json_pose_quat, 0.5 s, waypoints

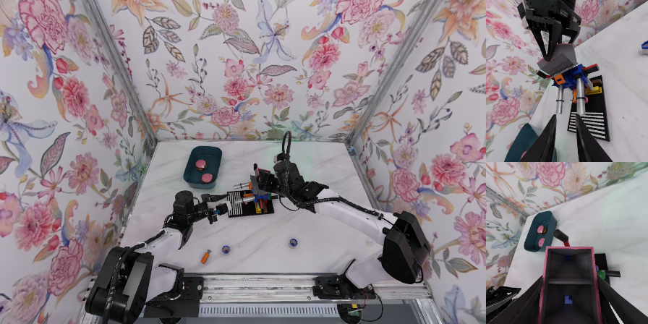R 346 -28 195, 67 41 -62, 11 -88 -46, 66. L 277 124 156, 54 -81 -23, -71 -29 -64, 28. Camera -124 71 882, 63 -1 -77, 0 -100 1
{"right": {"position": [0.346, -0.028, 0.195], "rotation": [0.242, -0.898, 0.037, -0.365], "gripper": 0.066}, "left": {"position": [0.277, 0.124, 0.156], "rotation": [0.084, 0.515, -0.590, 0.616], "gripper": 0.028}}

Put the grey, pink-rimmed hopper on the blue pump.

{"right": {"position": [0.346, -0.013, 0.191], "rotation": [0.099, -0.919, -0.017, -0.381], "gripper": 0.062}, "left": {"rotation": [0.083, 0.515, -0.590, 0.617], "gripper": 0.029}}
